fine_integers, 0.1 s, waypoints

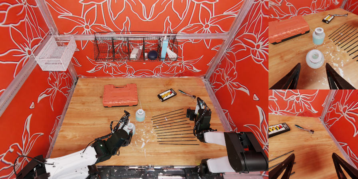R 363 -351 91, 88 -31 -37, -25 -95 20, 93. L 220 117 104, 78 -32 -54, -40 -92 -3, 62. Camera -130 69 877, 65 0 -76, 0 -100 0
36260,-35134,9077,23691,-1494,15503,9280,21995,11660,10351,25547,-5559,14086,6182

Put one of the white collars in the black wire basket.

36261,-35135,9079,23690,-1495,15503,9280,23590,10453,9351,24956,-5505,14334,6222
